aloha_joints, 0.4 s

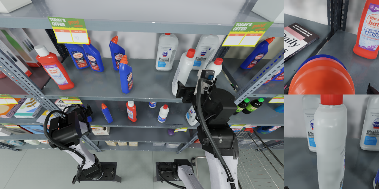R joints 1 51 79 -34 -1 0, 281 -225 548, 99 2 -10, 2 -100 0, 92. L joints 26 107 31 57 0 0, 399 423 149, 85 42 -33, 44 -90 0, 77. Camera -70 -11 898, 63 -2 -78, 0 -100 2
[0.452, 1.862, 0.533, 0.988, 0.000, -0.002, 0.84, 0.011, 0.890, 1.380, -0.597, -0.009, 0.004, 1.00]

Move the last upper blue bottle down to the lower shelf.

[0.453, 1.831, 0.462, 0.992, 0.003, 0.000, 1.00, 0.011, 0.890, 1.380, -0.597, -0.009, 0.004, 1.00]
